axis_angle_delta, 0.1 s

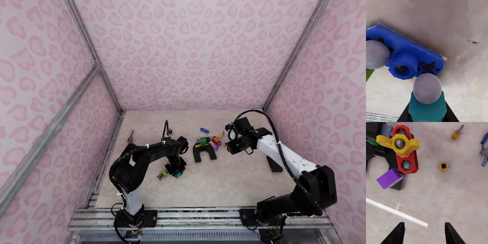R 309 -201 140, 34 11 -93, 40 -91 4, 47. L 207 101 31, -22 -13 -97, 53 -85 0, 30. Camera -133 67 872, 66 0 -75, -1 -100 -1

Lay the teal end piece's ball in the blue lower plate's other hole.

right position: 0.0 0.0 0.0; rotation: 0.43 -0.84 -0.32 0.1; gripper: 4.6
left position: -0.2 -0.3 0.1; rotation: -0.19 0.37 0.91 0.9; gripper: 0.0
